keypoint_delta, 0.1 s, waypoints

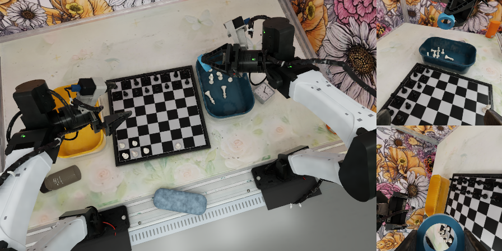R 54 578 360, -93 30 19, 35 90 28, 47. L -180 578 247, 82 30 49, 52 -3 -85, 91. Camera 792, 0 96 29, 100 0 0

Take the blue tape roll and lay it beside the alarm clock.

R569496493534597494511511475 L497496499502501494499498503
